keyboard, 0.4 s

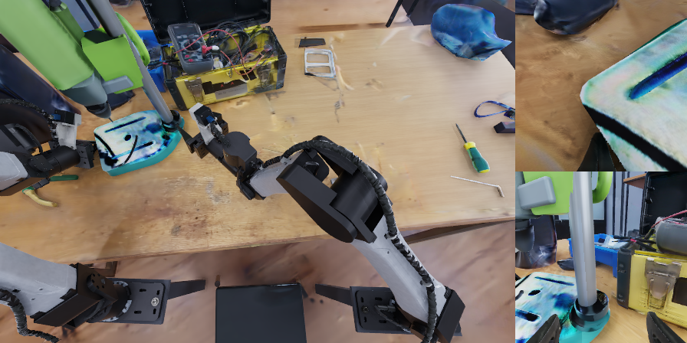R -179 454 363, -73 -11 68, 68 0 73, 72. L -485 542 347, 10 63 77, 99 3 -16, 0. Camera 557, -1 90 43, 100 1 0

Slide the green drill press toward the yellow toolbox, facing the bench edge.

R> x1 L> d4
